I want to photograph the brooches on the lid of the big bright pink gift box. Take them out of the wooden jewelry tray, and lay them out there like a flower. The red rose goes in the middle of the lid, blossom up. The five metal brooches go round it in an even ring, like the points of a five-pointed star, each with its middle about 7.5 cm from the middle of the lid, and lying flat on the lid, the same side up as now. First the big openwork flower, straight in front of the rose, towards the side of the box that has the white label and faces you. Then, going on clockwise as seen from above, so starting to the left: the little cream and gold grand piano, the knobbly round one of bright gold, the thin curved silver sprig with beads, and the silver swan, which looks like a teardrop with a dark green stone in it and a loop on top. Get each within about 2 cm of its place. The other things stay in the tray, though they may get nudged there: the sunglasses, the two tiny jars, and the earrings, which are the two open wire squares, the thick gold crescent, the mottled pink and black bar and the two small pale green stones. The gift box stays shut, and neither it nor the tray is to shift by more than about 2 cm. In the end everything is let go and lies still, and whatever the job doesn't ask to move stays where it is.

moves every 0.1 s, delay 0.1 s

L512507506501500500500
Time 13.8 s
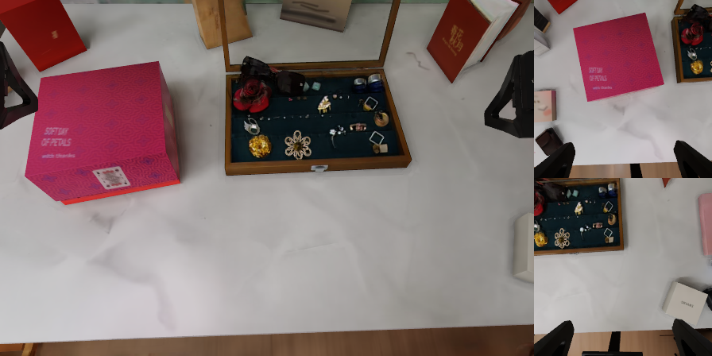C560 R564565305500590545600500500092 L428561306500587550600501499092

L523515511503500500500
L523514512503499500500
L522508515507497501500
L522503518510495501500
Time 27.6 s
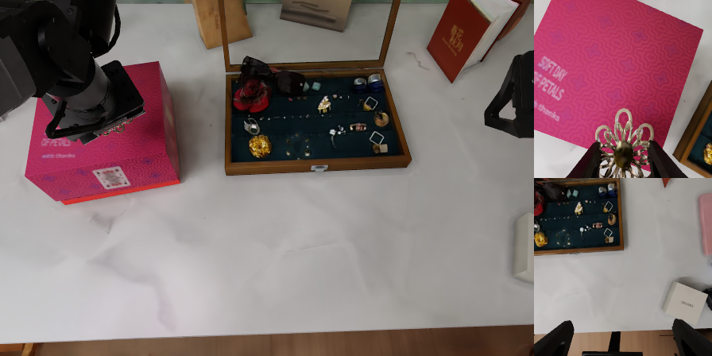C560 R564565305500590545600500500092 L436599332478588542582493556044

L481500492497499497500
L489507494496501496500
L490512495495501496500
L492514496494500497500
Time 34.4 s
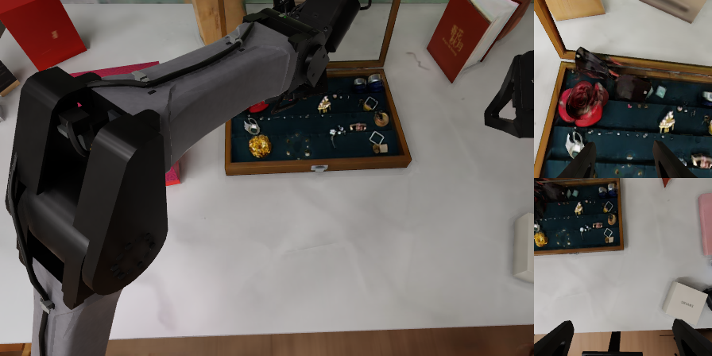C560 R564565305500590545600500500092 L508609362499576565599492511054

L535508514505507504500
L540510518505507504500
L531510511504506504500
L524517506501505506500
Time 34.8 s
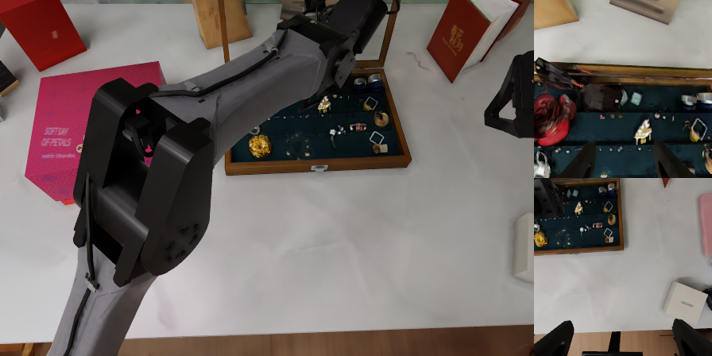C560 R564565305500590545600500500092 L519612367503573568600493504054

L517519504500504506500
L517519507501503505500
L513519503500503505500
L510519501499502505500
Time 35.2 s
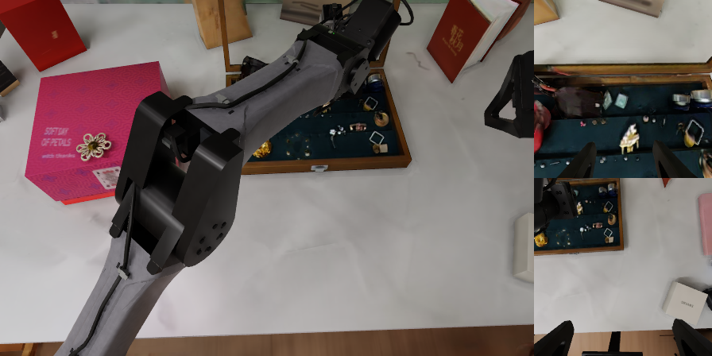C560 R564565305500590545600500500092 L525617369503573568600496500054

L508515500499502504500
L506513500500501504500
L505513499500501504500
L505513499500501503500
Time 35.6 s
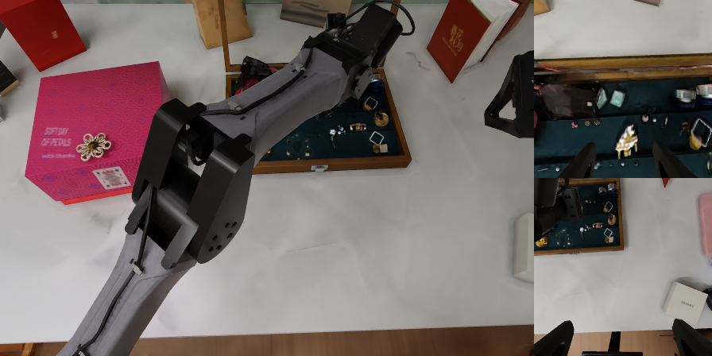C560 R564565305500590545600500500092 L526621370502575567600498499054

L505513499500501503500
L505513499500501503500
L505511499
L505508499
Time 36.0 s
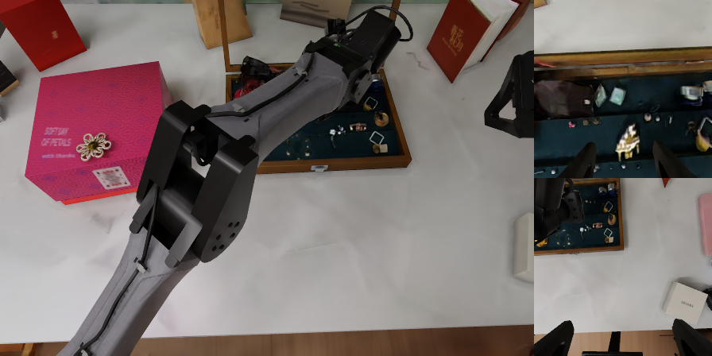C560 R564565305500590545600500500092 L526624369501576566600499499054

L505505499
L505504499
L505504500
L505504500
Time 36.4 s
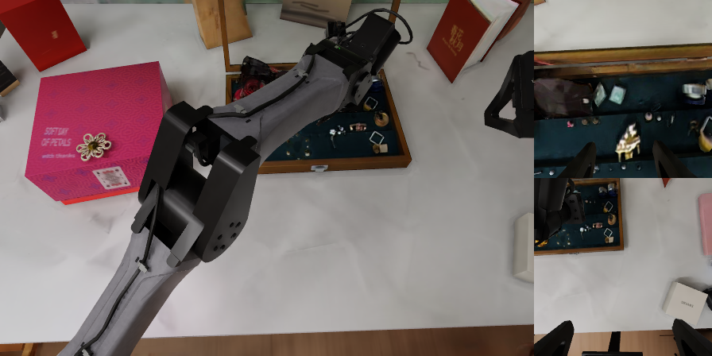C560 R564565305500590545600500500092 L526625369501576565600500498054

L504503500
L501500501
L500498502
L499497503
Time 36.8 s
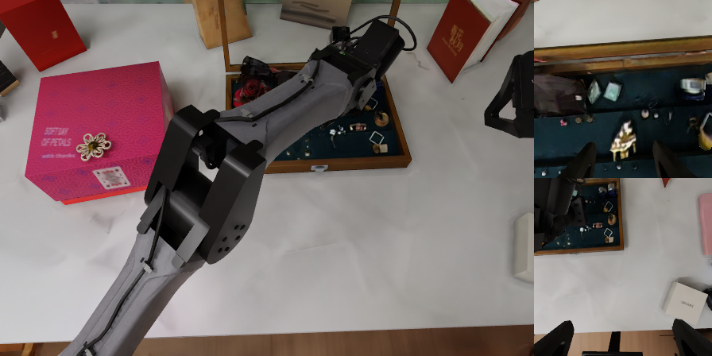C560 R564565305500590545600500500092 L528627369500575566600502497054

L500498502
L500499502
hold
hold
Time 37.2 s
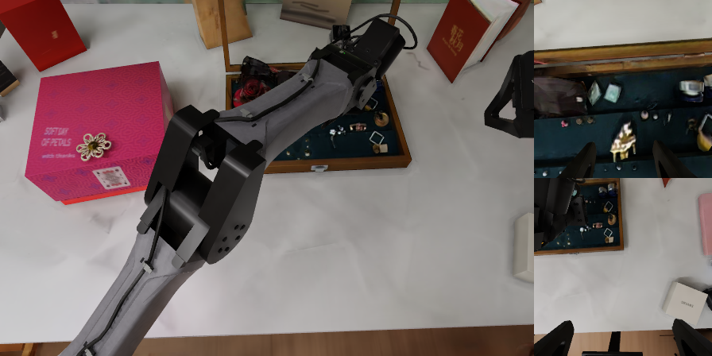C560 R564565305500590545600500500092 L528626369501575566600502497054

hold
hold
hold
hold
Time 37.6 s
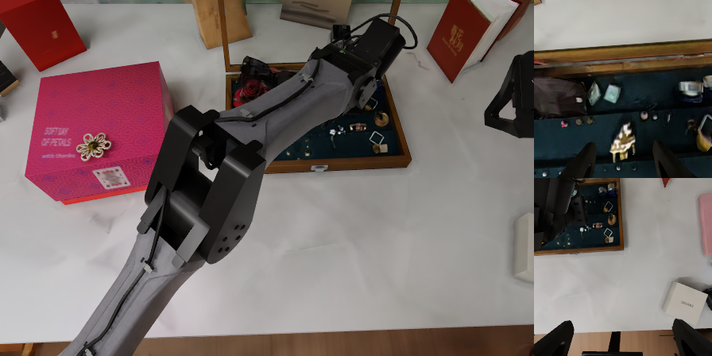C560 R564565305500590545600500500092 L528626369500575566600502497054

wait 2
L500505499
L500510499
L499514498
L497516497499499501500
L497513497
